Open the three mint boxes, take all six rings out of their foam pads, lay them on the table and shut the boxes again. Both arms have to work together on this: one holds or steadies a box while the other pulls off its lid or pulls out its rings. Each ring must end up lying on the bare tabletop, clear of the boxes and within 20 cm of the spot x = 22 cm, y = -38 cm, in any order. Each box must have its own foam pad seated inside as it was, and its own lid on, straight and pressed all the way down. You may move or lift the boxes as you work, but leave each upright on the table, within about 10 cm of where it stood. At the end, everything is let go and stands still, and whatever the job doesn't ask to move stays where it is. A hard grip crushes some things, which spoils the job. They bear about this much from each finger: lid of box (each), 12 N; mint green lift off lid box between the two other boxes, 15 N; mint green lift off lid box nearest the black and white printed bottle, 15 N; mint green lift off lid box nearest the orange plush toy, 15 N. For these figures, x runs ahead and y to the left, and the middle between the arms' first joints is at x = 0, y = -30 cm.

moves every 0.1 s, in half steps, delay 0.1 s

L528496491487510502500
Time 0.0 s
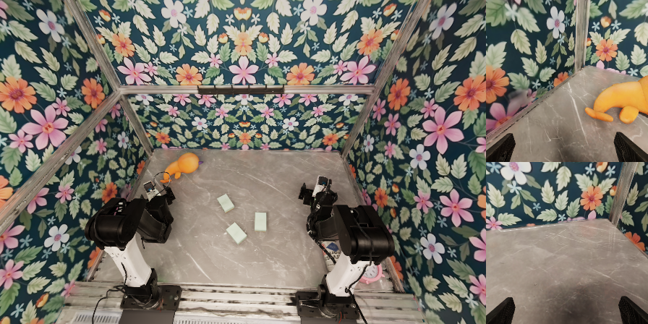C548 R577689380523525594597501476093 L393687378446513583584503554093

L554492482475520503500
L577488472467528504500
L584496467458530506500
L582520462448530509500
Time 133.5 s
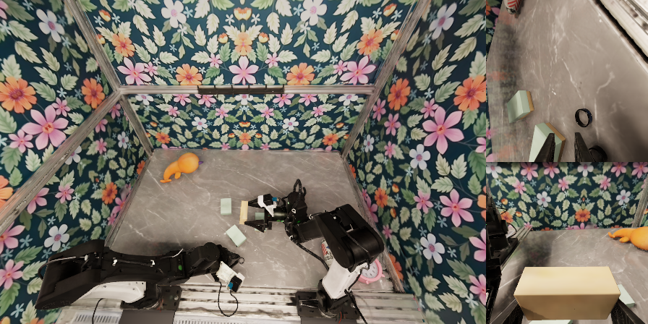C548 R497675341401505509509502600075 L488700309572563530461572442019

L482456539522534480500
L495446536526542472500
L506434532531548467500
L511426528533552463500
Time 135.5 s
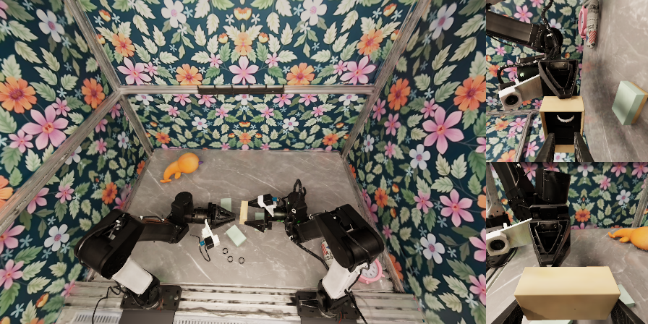C548 R497675341401505509509502600075 L489673336599511497489599501019

L515498505
L511498506
L507496507
L507496507
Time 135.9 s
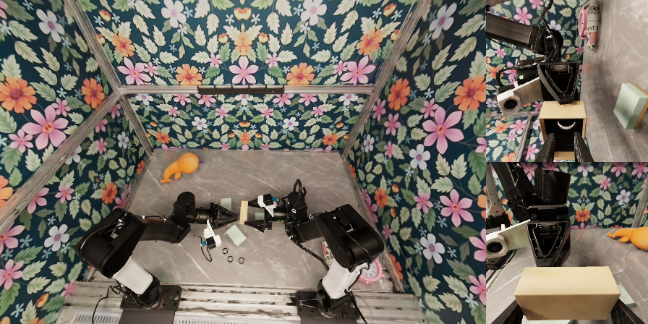C548 R497675341401505509509502600075 L490673336599511497489599502019

L507496507
L505496505
L505496505
L505496505
L505496505
L505496505
L505498505
L504500503
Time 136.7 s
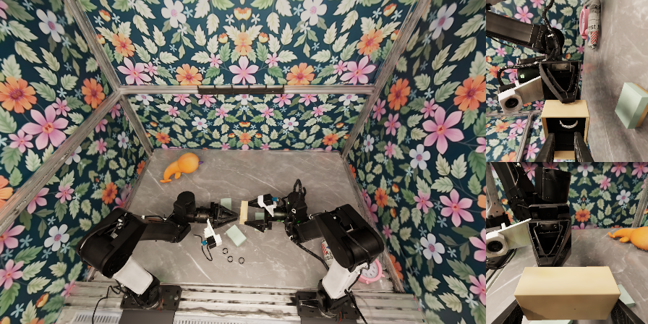C548 R497675341401505509509502600075 L491672336599510497490599501019

hold
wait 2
L506504501
L510506502
L512506502
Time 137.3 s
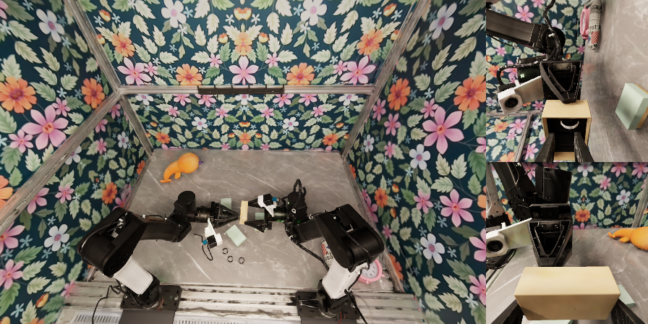C548 R497675341401505509509502600075 L491673336599510497490599500019

L510502502
L510498502
L512498502
L508498501
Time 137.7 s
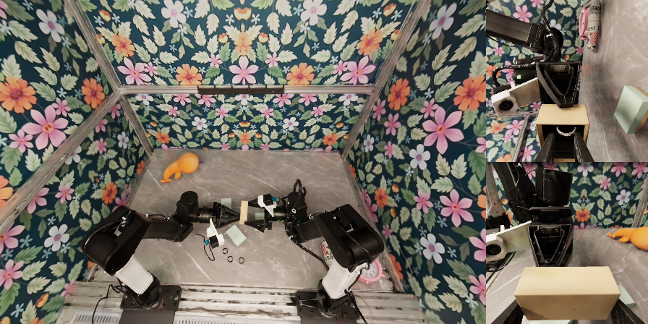C548 R497675341401505509509502600075 L493674336599511497489599499019

L504498501
hold
hold
hold
